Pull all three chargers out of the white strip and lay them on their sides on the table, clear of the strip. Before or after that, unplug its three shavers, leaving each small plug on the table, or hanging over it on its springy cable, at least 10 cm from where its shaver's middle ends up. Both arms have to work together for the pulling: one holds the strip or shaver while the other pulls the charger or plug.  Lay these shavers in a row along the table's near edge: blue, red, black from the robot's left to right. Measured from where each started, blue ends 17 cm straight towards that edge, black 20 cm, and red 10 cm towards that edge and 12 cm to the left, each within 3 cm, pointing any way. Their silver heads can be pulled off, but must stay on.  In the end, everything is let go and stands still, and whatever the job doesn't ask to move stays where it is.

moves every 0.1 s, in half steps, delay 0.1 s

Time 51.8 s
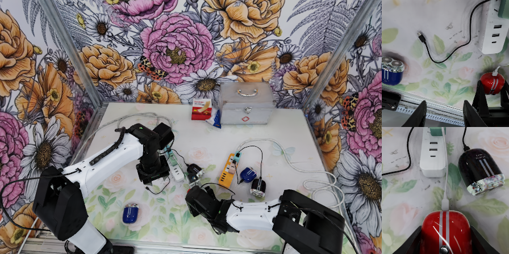C551 R498707326467568566588497547057 L467682330505599490591500542041

R493446508552500533490 L576498525500482502495
R493446508554500535490 L571502518500488502494
R493448508554500535490 L571506518500490502500
R492448506548502533490 L569508512500494502500
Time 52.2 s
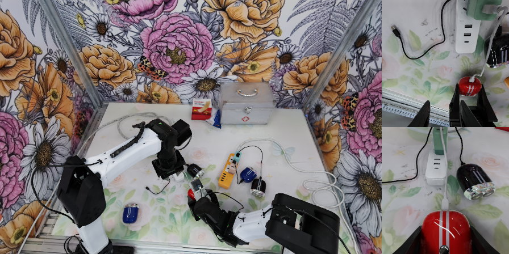C551 R498706326459548577587496549057 L480683333505599491588500547034

R494444506542502532490 L567512510
R496450504532502524490 L563510510
R498454504521502519490 L559510510
R498458502515502515490 L538506506
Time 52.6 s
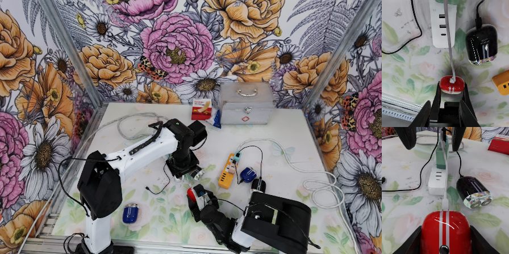C551 R497703327455533583587496549057 L490685335505600491588500548034

R502466498509502513490 L518502501
R504476498507502510490
R504480496504502508490
R504484496504502506490
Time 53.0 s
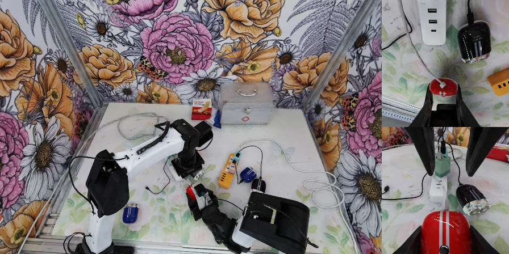C551 R497700327454529584587498549057 L492686335504599491587501549034

R502488498
R502490500
R500492502
R500494500
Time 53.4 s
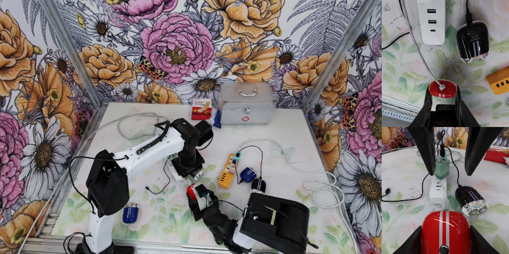C551 R497699327454527585588498548057 L493685336504600491587501549034

hold
hold
hold
hold
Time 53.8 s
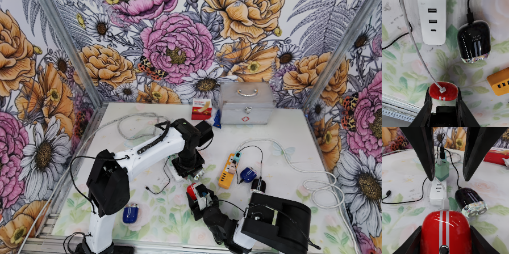C551 R497699327454527585588499548057 L493685335504599491587501549034

hold
L498520498500500500495
L498540492500500500495
L497554490500500500494
L503554490
L510530499506498494500
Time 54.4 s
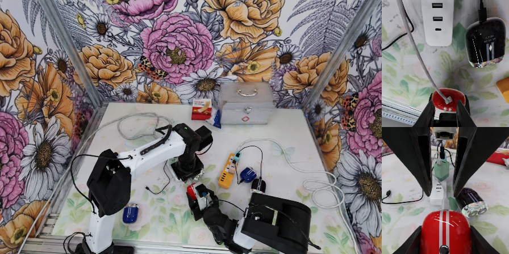C551 R497699327454527585588499548057 L491692333501599488588505548026

L510514505506498494500
L508502507506498494500
L504500506504498494500
L502498504
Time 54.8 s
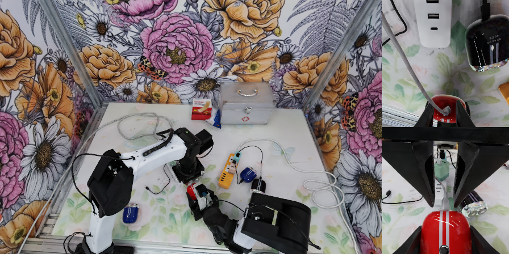C551 R497699327454527585588499548057 L492694333503599490588503548026

hold
L500498502502498496473
L500494502502500498473
L500494500502500498490
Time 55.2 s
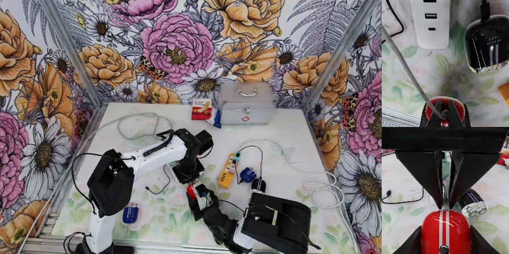C551 R497699327454527585588499548057 L493695333503599490587502549008

L500492500502500498492
R506506494498498496490 L500484504506500498492
R511512487495498490490 L498476508508498500492
R517516481493498486490 L499468512512498499492
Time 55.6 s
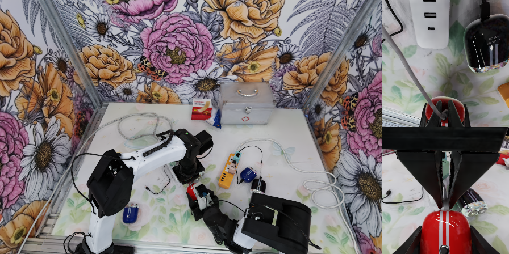C551 R498698327454527585588499548057 L493695333504599490587501549008

R520526475491496483490 L497464518514498501492
R522534473489496479490 L495460522516498503492
R526542468486496475490 L494456530520496503492
R522546473486496475490 L490460535520496503492
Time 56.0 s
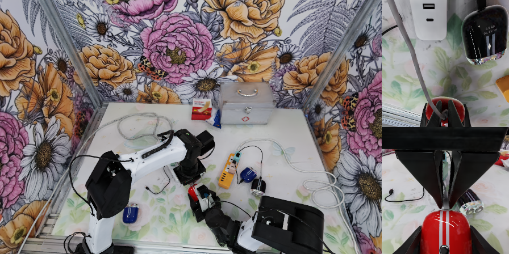C551 R499696325454528584587498548057 L494692331505599490588501548008

R521552477487496477490 L488466537520496503492
R519556481487496477490 L488470539520496503492
R519556481489496477490 L486472541520496503492
R519558481489496477490 L488472541520496503492
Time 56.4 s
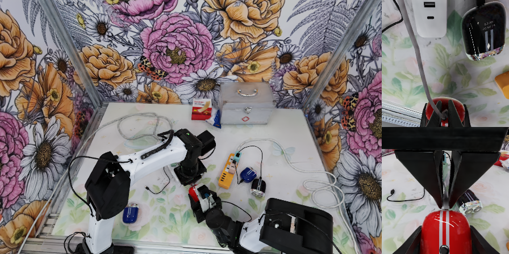C551 R499695324454528584587498548057 L495692331505599491587500549008

R519558481489496477490 L488472541520496503492
R519556481489496477490 L488472539518496503492
R517554483489496479490 L486476537518496503492
R513548485489496481490 L492484527512498501492
R496504504 L500506494
